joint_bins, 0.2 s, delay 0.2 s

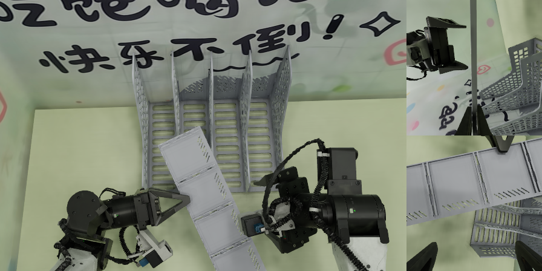R joints -3 69 69 -75 -33 -104, 231 -148 215, 24 54 -80, 91 16 38, 93. L joints -14 84 24 61 68 111, 256 5 200, 13 -99 1, 38 4 -92, 6. Camera 56 -22 1050, 36 -2 -93, -5 -100 0

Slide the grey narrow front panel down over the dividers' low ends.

112 132 129 132 123 142 255 121 107 138 74 106 124 0
